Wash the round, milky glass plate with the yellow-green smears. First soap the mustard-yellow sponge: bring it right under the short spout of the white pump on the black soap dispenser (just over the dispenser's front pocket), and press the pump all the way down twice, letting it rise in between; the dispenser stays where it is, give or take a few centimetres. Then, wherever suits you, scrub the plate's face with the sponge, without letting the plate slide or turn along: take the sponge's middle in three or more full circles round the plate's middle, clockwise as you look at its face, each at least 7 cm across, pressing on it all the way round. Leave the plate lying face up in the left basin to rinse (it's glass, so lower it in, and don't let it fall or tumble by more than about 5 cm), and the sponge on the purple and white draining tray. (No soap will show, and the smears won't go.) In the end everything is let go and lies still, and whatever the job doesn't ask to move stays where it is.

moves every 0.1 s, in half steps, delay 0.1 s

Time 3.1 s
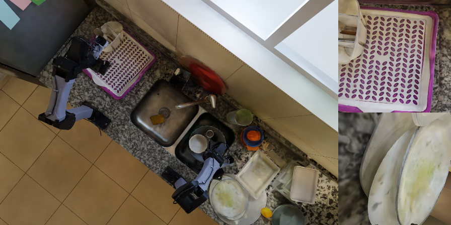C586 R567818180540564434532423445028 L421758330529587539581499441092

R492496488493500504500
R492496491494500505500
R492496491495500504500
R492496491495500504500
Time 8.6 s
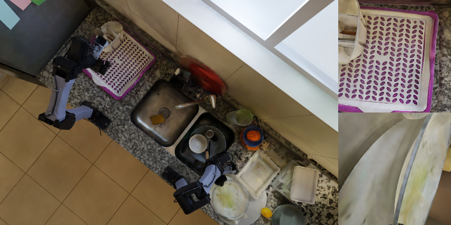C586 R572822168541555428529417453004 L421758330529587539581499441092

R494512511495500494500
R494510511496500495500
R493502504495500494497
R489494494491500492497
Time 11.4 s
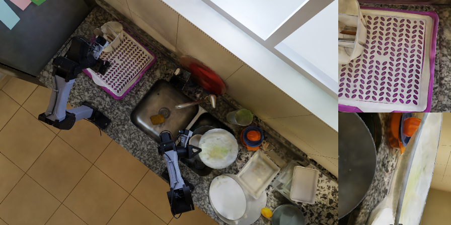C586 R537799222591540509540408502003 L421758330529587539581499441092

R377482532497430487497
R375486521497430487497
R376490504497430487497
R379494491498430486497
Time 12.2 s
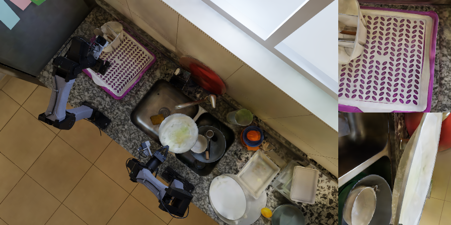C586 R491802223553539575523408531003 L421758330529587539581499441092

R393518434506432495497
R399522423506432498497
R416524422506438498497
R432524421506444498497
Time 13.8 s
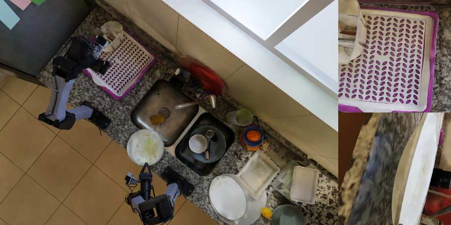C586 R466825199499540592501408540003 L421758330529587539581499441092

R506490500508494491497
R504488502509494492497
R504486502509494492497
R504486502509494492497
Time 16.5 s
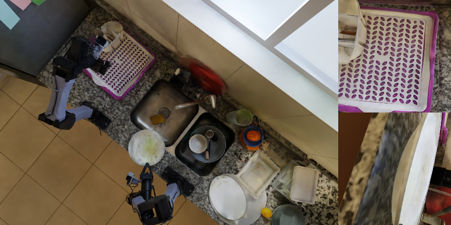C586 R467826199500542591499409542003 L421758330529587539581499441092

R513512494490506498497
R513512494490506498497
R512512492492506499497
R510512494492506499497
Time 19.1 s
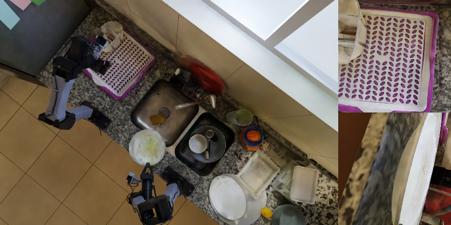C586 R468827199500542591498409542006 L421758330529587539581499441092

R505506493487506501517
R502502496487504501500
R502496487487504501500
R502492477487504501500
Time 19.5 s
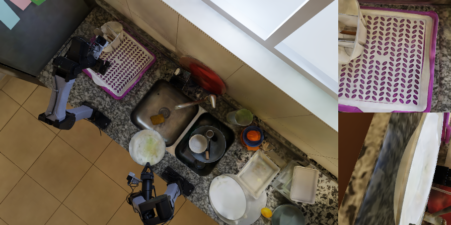C586 R468827198501544590499410544025 L421758330529587539581499441092

R503482461484504500500
R501470443483504502500
R500438445473506502500
R509410455465508499500
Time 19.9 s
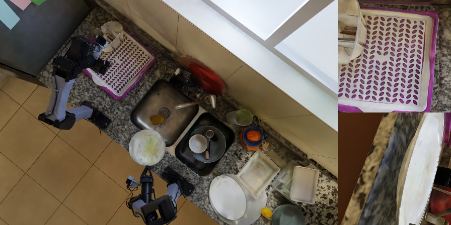C586 R467824193499549587498413549025 L421758330529587539581499441092

R516376491451508495500
R521358519441500490500
R525384571433488484500
R522418605429472479500
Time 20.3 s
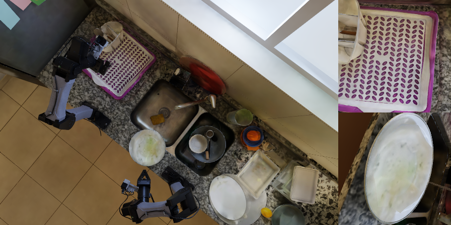C586 R465805193497568573510428568025 L422758330529587539581499441092

R511464623429454479500
R478486627424436492500
R459492645424430510500
R449490666426428525500
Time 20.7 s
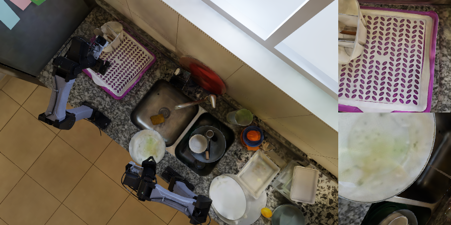C586 R475799211509588546505453588025 L421758330529587539581499441092

R452500677435428532500
R458510677448432537500
R469522657462438538500
R482526640472448535500
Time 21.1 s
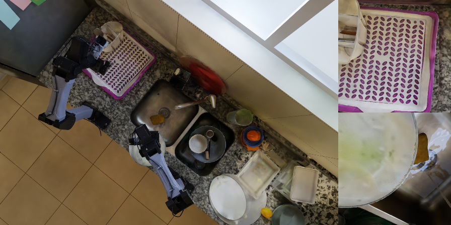C586 R478802240500599512493488599025 L421758330529587539581499441092

R496548623475460529500
R510570613477470525500
R507606576483476523500
R501628550489482520500
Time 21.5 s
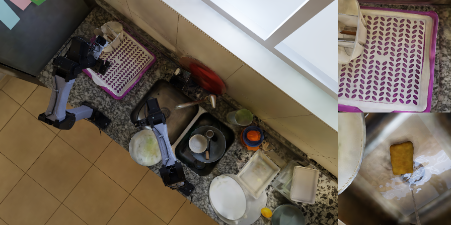C586 R481813260493600497480502598025 L421758330529587539581499441092

R488626529499486520500
R482624529504490520500
R482604531510494521500
R482586537511498519500
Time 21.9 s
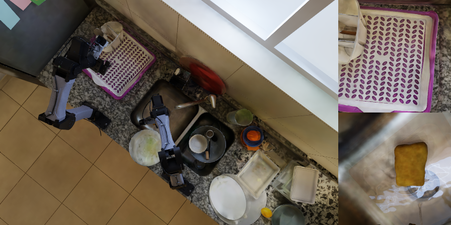C586 R484833260492599488474509596025 L421758330529587539581499441092

R480560535511498519500
R481544533511498519500
R480528526509498519500
R481518521504500517500
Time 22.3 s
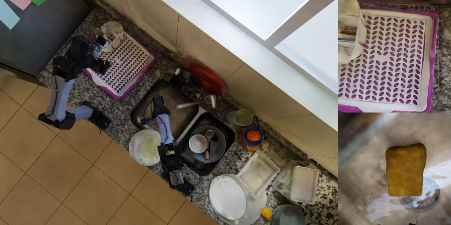C586 R484842262492599491473506596025 L421758330529587539581499441092

R482512519504500517500
R483512514502500517500
R483510514502500517500
R482510513502500517500
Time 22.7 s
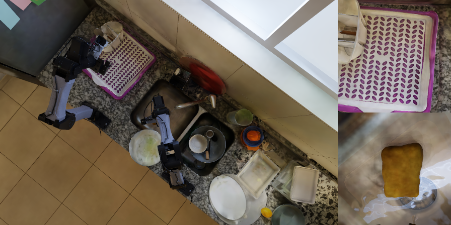C586 R484843263491599493473505596025 L421758330529587539581499441092

R482510513502500517500
R481510511502500517500
R482510510500498516500
R482510510500500516500
R482510510500500516500
R482510510500500516500
R482510510500500516500
R482510510500500516500
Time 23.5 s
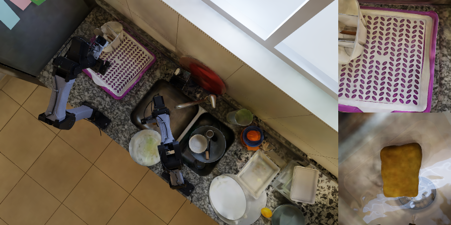C586 R484843263491599493473504596025 L421758330529587539581499441092

R485508510500500516500
R487502509502498511500
R491498508502498509500
R491496505502498506500
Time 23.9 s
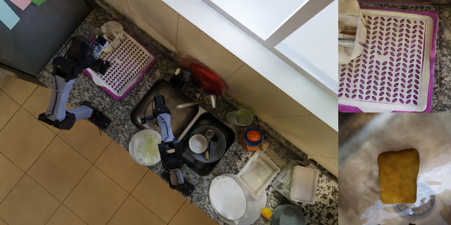C586 R483844264486599493473503596025 L421758330529587539581499441092

R493496504
R493496504
R495496504
R495498504
R494498502
R494498502
R494496502
R495504504500500503540
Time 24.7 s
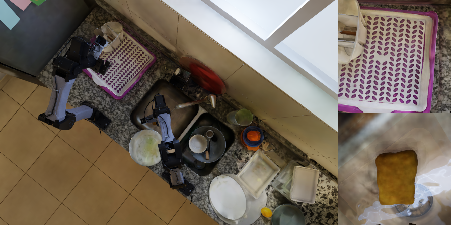C586 R482844264485599493473503596025 L421758330529587539581499441092

R497508503500500503540
R498522504500498503539
R500534506501498504519
R502552506501498504510
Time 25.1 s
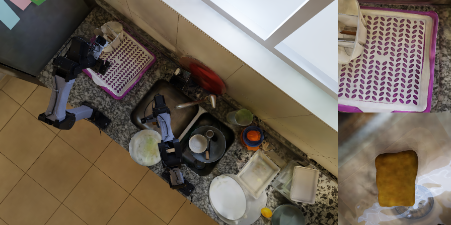C586 R482846264485599493473503596078 L421758330529587539581499441092

R504566505
R502574506
R502574509
R501566510
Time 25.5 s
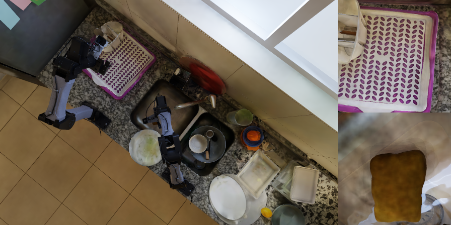C586 R484856264485599491472504596082 L421758330529587539581499441092

R501558510
R498546510
R497538508
R497526505
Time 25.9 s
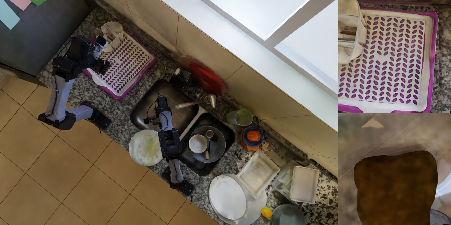C586 R484866265485599492472504596082 L421758330529587539581499441092

R497518503
R498510501
R499506498
R497506497
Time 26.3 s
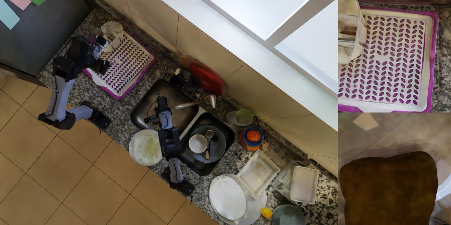C586 R484868266485599494472502596082 L421758330529587539581499441092

R496504495
R498504494
R498504494
R498504494
R498504494
R498504494
R498504494
R497502497
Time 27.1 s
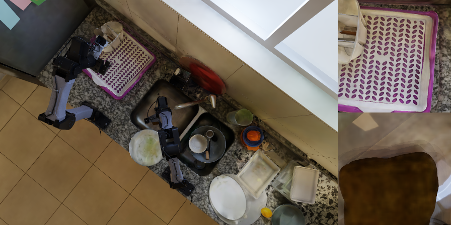C586 R484868266484599494472502596082 L421758330529587539581499441092

hold
hold
hold
R497500500500500500460 L508502501500504500460
R496500498500500500460 L518504500500510497460
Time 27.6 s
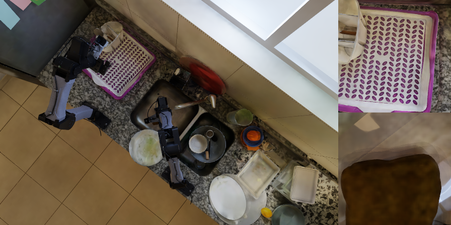C586 R484869265484598493472502596064 L422758330529587539581499441074

R497500500500500500460 L535508501502518496460
R497500500500500500460 L552514502502526493460
R496500498500500500460 L575518504502536490460
R497500500500500500460 L587520506502544487476
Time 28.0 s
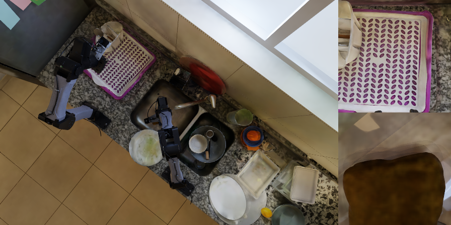C586 R484869265484598493472502596050 L426759329534587536576498435007

L596520510504548486494
L597520508505550485500
R496488498 L599518507507550483500
R493478498 L600518506507550483500
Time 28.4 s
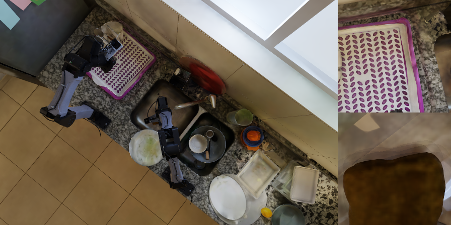C586 R484869265484598493472502596050 L437763330543585529562495422000

R490452498 L602516504506552482500
R486426496 L602518504506552482500
R483384496 L600518503506552482500
R479348500 L601516500506552482500
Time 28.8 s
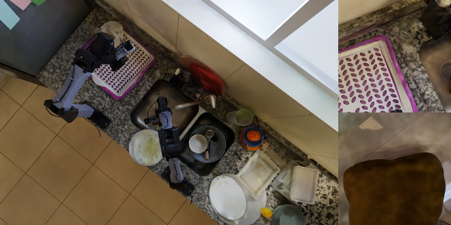C586 R484867264484598492472504596050 L450766331553582519543493410000

R473314505510510499490 L602512499506552482500
R468300506514516498490 L602508499507554481500
R472294508521530497490 L603500500507554478500
R481296509526540496490 L601496500509554477500
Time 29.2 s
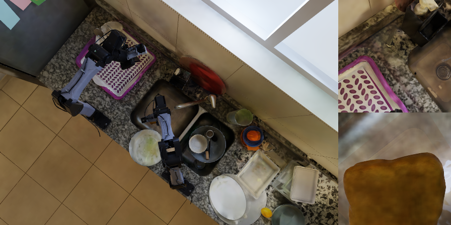C586 R481845266483598498476498597050 L463772331560580506521491403000

R491298511532552494490 L600496496507554478500
R496300517536558493490 L600500493507554478500
R508314530540564492490 L598502491506554479500
R520324544546568492490 L596504488503554479500
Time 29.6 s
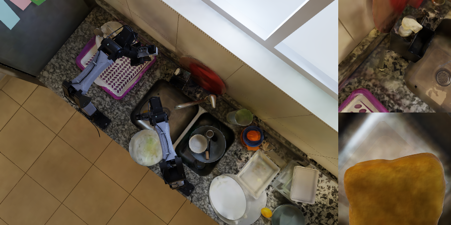C586 R477815269484597518499482598050 L478774333565575492494494400000

R541356562549572492490 L585504488501550480500
R555378579552574492490 L571508481500546484500
R575408607552568492490 L553508475496538490500
R590420637554564493490 L543506473493534492500
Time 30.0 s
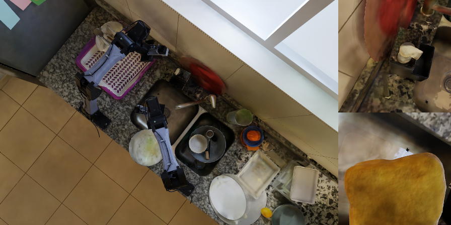C586 R481804275494594533523469592050 L490775335569571483476500403000

R593440650549548495490 L529506472490526495500
R593468647536536495490 L519508470489522496500
R575480620526522496490 L509508471489516499500
R558476601523512496490 L506506473489512499500
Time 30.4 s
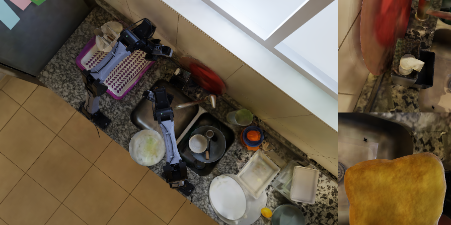C586 R494802293504590544541458581050 L495776335569569477467503406000

R537464576523506496490 L505506475489510499500
R525458563523504496490 L504506478489508499500
R514456546523502496490 L504506478490508501500
R507456539520502496490 L504506478490508501500
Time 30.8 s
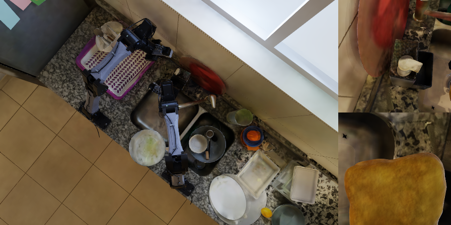C586 R500805301506589545544457579050 L495775334569569476465503406000

R506456534519502497490 L504506478490508501500
R506456532519504497490 L503506479490506501500
R506458532519504497490 L503506479490506501500
R506458529519504497490 L503506479489506502500
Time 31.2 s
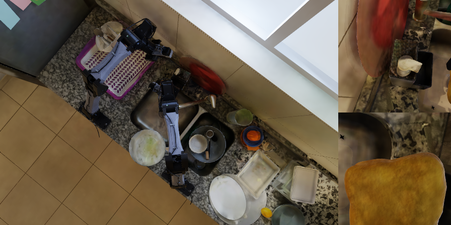C586 R500804302506588546543456579050 L495775334569569476465503406000

R506458529519504497490 L503506479489506502500
R506458529519504497490 L503506479489506502500
R506458529519504497490 L503506479490506501500
R506458529519504497490 L504506480490506501500
R507460526516504497490 L504508480490506501500
R506466522514504498490 L503508479489506502500
R506474513510502496490 L503508479489506502500
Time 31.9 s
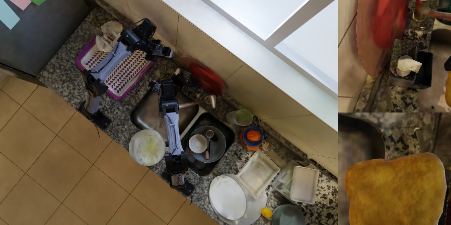C586 R500802304506586550543453577050 L495775334569569476465503406000

R507484508506502498490 L503508479489506502500
R507486505 L503508479489506502500
R508486503 L503508479490506501500
R508486503 L504506480490506501500
R505486503 L503508479490506501500
R507486505 L503508479489506502500
R508486503 L503508479489506502500
R508486503 L503508479489506502500
R505486503 L503508479489506502500
R508486503 L503508479489506502500
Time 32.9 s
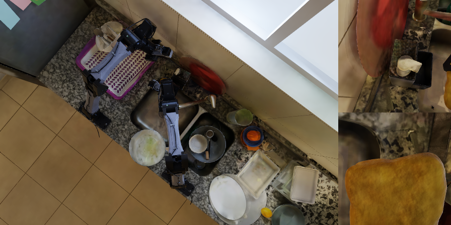C586 R500801305506586552543451576050 L495775334569569476465503406000

R508486503 L504506480490506501500
R505486503 L503504485492506499500
R508486503 L504502486492506499500
R507486502 L504504486492504499500
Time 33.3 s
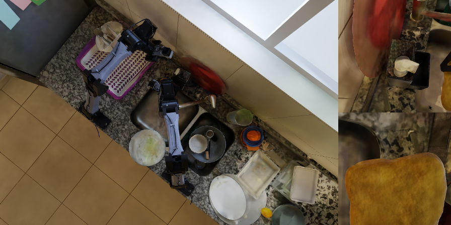C586 R500801305506586552543451576050 L495776333568569475464501407000

R505486503 L502504487492504499500
R508486503 L502504487493504501500
R508486503 L501506486493504501500
R515498508505504496490 L516516481493504501500
R522508513505506496490 L532526475493504501500
R531522518502510496490 L548540467493504501500
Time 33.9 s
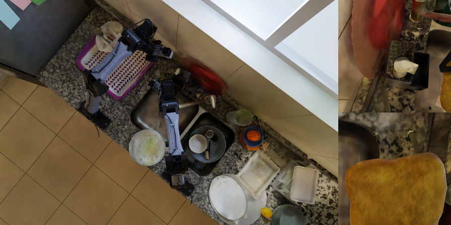C586 R500801305506585552543451575050 L496776332568568474463501407000

R536536517500510494490 L556550470493502501500
R536546514498510494490 L554550480
R526536509498508494490 L540538494
R522532507499506496490 L534534502
